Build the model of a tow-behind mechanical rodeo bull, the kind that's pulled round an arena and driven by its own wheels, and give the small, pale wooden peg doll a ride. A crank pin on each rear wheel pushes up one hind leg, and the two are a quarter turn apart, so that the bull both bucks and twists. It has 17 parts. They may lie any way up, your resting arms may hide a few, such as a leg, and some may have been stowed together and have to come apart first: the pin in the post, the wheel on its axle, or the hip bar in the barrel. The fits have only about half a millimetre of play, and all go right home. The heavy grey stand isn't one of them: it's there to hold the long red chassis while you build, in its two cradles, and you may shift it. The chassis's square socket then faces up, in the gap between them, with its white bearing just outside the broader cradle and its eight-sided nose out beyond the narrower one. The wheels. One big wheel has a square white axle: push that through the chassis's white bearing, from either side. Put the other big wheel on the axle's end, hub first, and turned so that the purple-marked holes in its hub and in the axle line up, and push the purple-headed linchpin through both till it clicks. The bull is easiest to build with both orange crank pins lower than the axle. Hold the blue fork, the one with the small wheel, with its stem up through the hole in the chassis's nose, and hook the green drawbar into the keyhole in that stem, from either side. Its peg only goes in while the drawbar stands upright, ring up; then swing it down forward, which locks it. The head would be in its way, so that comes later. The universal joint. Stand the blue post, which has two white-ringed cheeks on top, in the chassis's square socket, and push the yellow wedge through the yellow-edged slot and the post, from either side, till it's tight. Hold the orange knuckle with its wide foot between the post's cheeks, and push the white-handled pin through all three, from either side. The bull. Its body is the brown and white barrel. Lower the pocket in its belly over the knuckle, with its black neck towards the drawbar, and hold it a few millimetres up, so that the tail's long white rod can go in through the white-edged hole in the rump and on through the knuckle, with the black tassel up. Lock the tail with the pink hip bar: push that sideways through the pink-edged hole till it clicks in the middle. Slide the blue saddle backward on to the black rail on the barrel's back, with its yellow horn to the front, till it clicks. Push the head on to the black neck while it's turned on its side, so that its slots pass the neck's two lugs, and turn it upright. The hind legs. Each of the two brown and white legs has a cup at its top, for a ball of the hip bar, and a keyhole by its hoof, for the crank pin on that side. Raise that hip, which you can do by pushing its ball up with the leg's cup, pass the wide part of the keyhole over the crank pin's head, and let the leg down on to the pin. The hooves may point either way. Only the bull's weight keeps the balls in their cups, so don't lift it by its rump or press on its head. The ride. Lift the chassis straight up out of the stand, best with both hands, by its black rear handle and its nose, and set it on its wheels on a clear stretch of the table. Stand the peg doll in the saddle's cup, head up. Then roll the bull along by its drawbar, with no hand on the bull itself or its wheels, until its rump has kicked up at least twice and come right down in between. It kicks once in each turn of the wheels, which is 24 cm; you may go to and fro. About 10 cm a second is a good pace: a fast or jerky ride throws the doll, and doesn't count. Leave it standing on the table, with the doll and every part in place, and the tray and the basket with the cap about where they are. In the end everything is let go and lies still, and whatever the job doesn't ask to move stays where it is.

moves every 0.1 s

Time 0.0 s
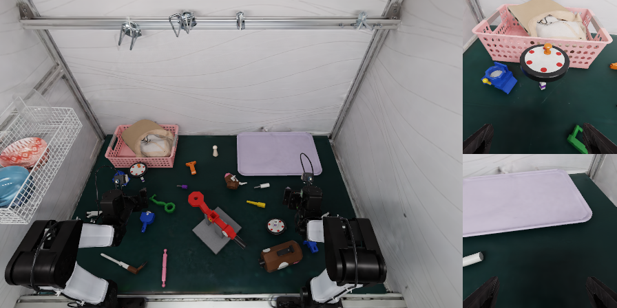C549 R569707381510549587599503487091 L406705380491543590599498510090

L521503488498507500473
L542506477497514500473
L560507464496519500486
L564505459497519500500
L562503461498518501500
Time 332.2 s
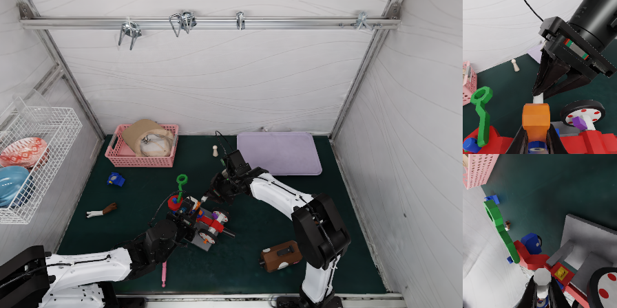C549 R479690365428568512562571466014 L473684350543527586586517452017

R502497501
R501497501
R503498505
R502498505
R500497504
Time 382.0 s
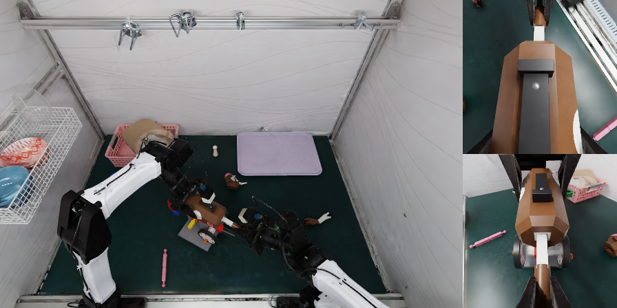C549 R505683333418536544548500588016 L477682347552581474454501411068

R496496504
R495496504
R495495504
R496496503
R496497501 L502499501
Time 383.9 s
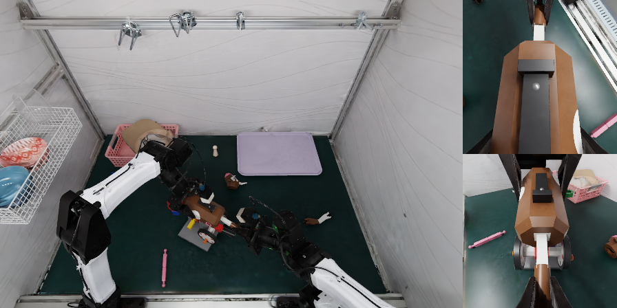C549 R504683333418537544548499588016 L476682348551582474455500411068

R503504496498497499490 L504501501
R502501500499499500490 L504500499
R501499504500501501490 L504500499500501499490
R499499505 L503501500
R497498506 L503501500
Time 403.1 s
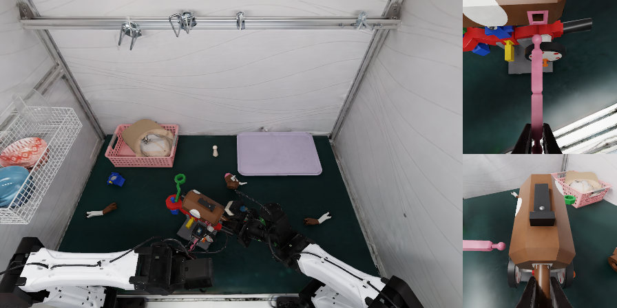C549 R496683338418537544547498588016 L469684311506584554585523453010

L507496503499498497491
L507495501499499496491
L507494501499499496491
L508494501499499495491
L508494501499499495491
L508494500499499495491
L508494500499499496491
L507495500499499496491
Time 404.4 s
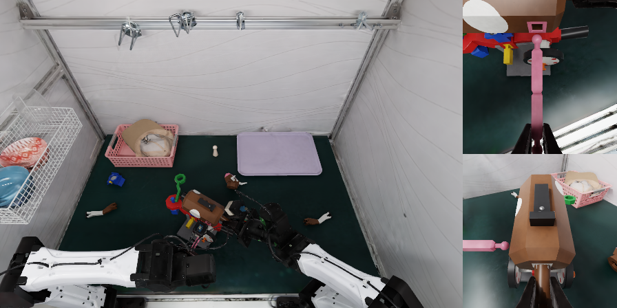C549 R496683338418537544547498588016 L471683311508584553587520454010

hold
hold
L503500502501501499491
L506500505502501499491
L506501505
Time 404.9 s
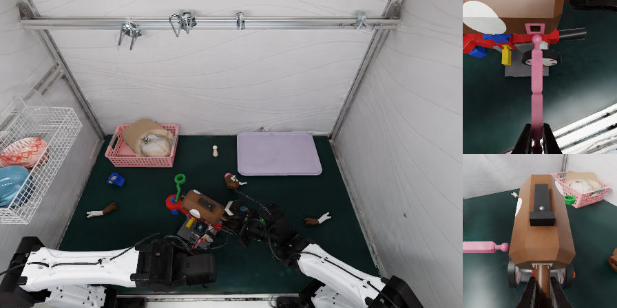C549 R496683338418537544547498588016 L472683312509584553587519455010

L504501506501501500491
L503500507
L502500508
L504500508
L505500508500503501491
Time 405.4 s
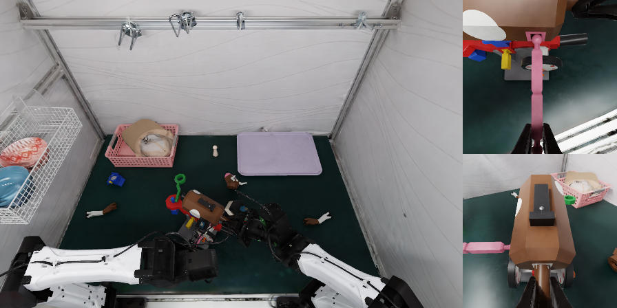C549 R496683338418537544547498588016 L473684314509584554588519456010

L507499509500503501491
L508498510
R500501498 L509499512
R499501497 L510499513
R498501495 L510499513
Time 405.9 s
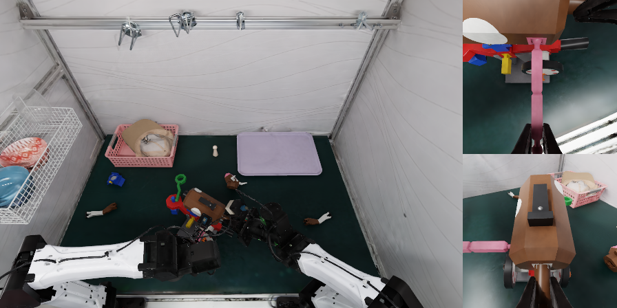C549 R497683339419537545548497588016 L474683317509584553587519455010

R498501496 L511500513
R499501498 L507501510
R499501498 L507500509
R499501497 L506500508501501500491
R499501497 L504501507
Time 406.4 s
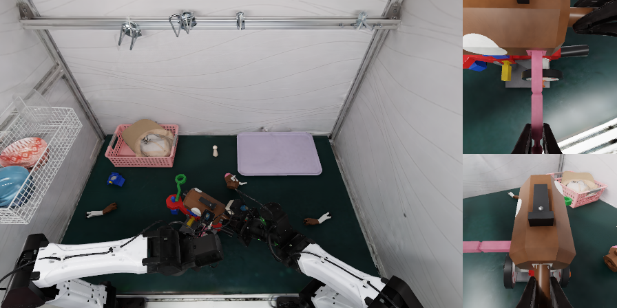C549 R497683339419537546548497587016 L475683319509585553587520454010

R498501496 L504501506
R498501496 L504501506
R498501496 L504501506
R498501496 L504501506
R499501496 L504501506
R499501496 L504501506
R499501496 L504501506
R499501496 L504501506
R499501496 L504501506
R499501496 L504501506
R499501497 L504501506
R499501497 L504501506
R499501497 L505501506
R499501497 L499501500502499500491
R499501497 L494502494502498501491
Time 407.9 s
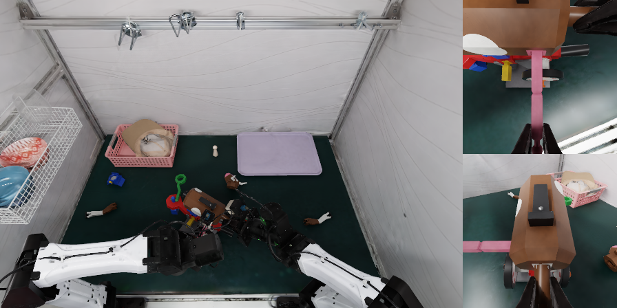C549 R497683339419537546549497587016 L475683319508585553586520454010

R499501497 L495501492
L495501493502499500491
L497501497
R502501503 L499501498501501499491
R501501501500501499490 L502500503502501498491
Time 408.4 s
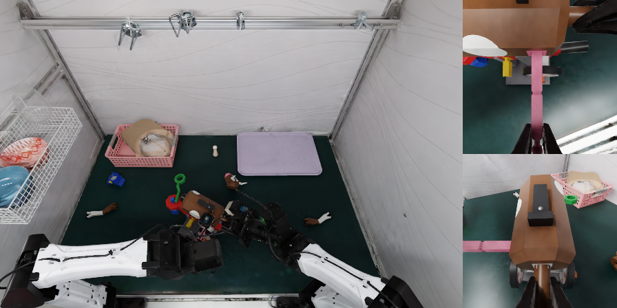C549 R496683338417537542545499589016 L474683317507584553587520455010

R500501500 L505498507503501497491
R499501499500500499490 L506498508503501497491
R499501498 L507498509503501497491
R499501498 L508498510503501497491
R499501499 L509499510502501497491
R502501503 L507500508502502498491
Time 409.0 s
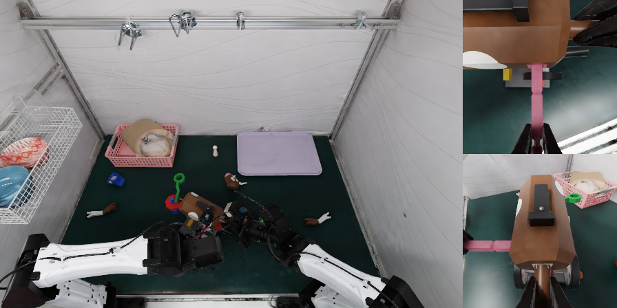C549 R495683336416537541544500590016 L475683319508584553587519456010

R503501504 L507499508502502499491
R502501504 L505499506
R502501503 L504499505502501499491
R502501503 L504499505
R502501503 L504499505
R502501503 L504499504
R502501503 L504499504
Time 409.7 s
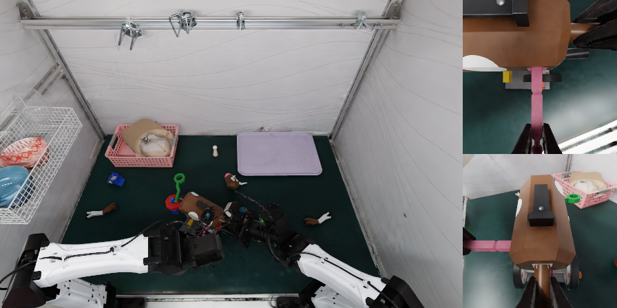C549 R495683337417537541544500590016 L475683320509584553587519455010

R502501503 L504499504
R502501503 L503499503
R501501502 L503499503
R501501502 L502499502
R501501502 L502499501
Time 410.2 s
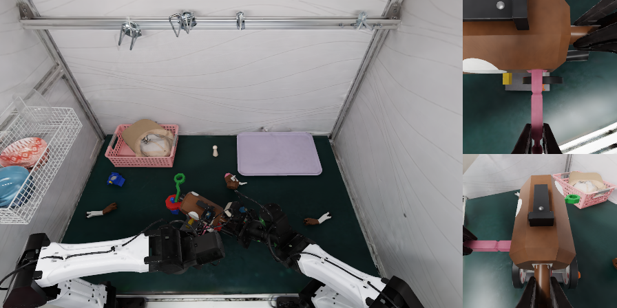C549 R495683337417537542544499590016 L476683321509584554587520455010

R501501502
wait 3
L499501500499500500518
L497502498498501502518
L501499501505500497515
L499497502511499494500
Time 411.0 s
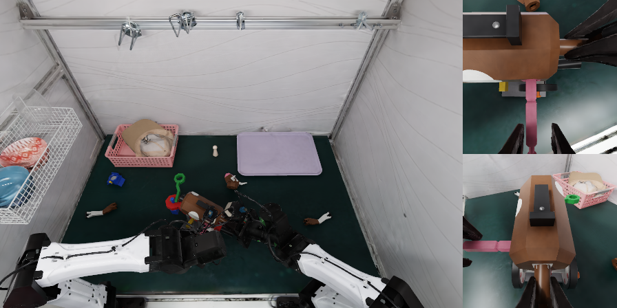C549 R495683337417537542544499590016 L479682322513581557587518455027

L496494501520498490500
L494489499527499485500
L492487497531499483500
L491486497533499482500
L491489497530499484500
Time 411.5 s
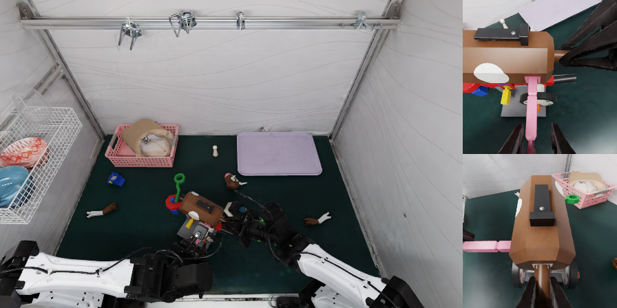C549 R495683337417537542544499590016 L478682320529553580588517457027

L491491496527500486500
L492494497520500490500
L493496496515501493500
L494502497507501498500
L492509496501502503500
